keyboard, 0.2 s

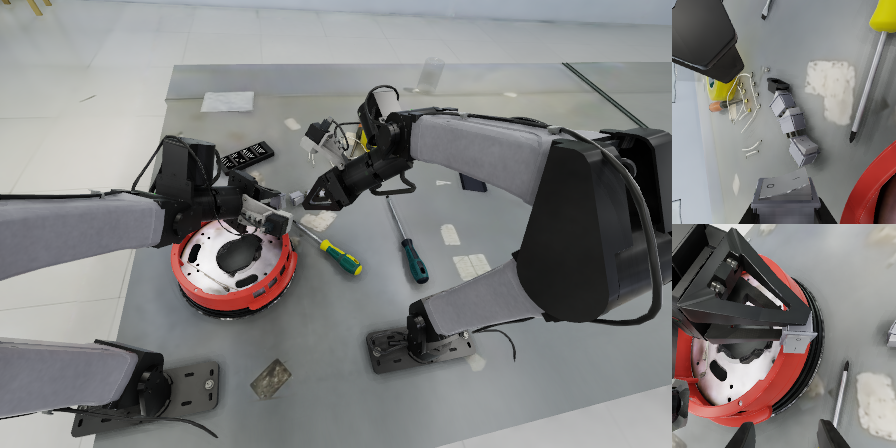R -5 418 351, -74 67 -2, 38 44 81, 37. L -85 452 372, 65 53 55, -21 82 -54, 26. Camera 555, 8 81 58, 100 -9 0

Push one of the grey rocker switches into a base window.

R> s1 L> r1 w1 x11
